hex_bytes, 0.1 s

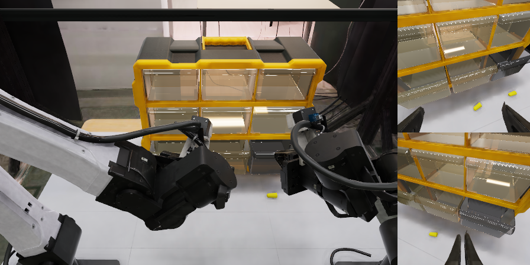R 168 394 432, -34 36 87, 93 0 37, 3. L 10 405 422, 29 37 88, 95 1 -31, 92. Camera 553, 0 61 79, 100 0 0

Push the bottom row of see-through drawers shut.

74C8048467B4802827F697447F08628747F77E7000
